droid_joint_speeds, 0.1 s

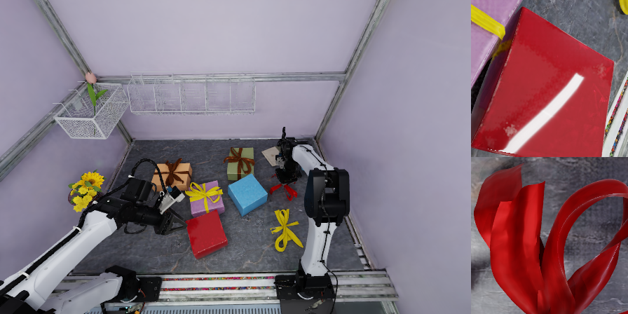R joints 1 120 95 -66 0 -12, 397 -299 50, -1 0 -100, 21 -98 0, 16. L joints -15 64 45 -51 43 19, 184 130 142, 5 -72 -69, -69 -52 50, 44. Camera -52 -64 791, 64 0 -77, -1 -100 -1

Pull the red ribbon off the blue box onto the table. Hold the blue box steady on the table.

[0.00, 0.10, -0.16, 0.26, 0.00, 0.00, 0.87, 0.21, -0.17, -0.41, 0.00, 0.13, 0.65, 0.49]
